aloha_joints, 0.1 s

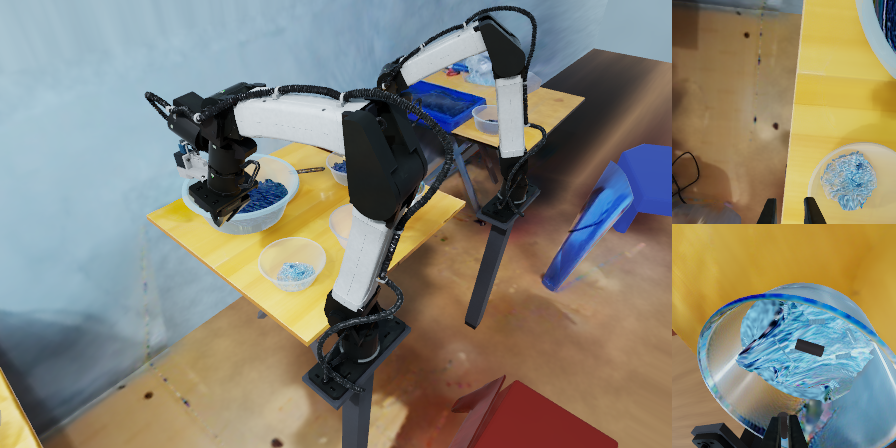R joints 30 106 76 -73 -12 -30, 228 -138 82, -29 8 -95, 81 -52 -29, 5. L joints 10 79 73 -65 2 4, 295 356 192, 32 3 -95, 9 -100 0, 16. Camera -280 681 676, 52 -58 -62, -74 -67 0
[0.169, 1.382, 1.275, -1.140, 0.026, 0.073, 0.17, 0.518, 1.854, 1.330, -1.271, -0.217, -0.519, 0.05]

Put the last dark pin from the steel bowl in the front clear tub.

[0.169, 1.382, 1.275, -1.140, 0.026, 0.073, 0.16, 0.573, 1.833, 1.432, -1.363, -0.225, -0.479, 0.00]
